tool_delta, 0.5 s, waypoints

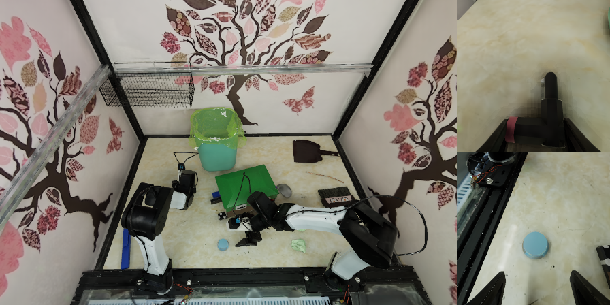R 19 823 270, -73 66 -19, -22 3 97, 70. L -236 868 541, -30 61 73, 95 14 27, 56. Camera 889, -1 76 64, 100 1 0

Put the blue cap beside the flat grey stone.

R504497509502503496500 L500500500500500500459
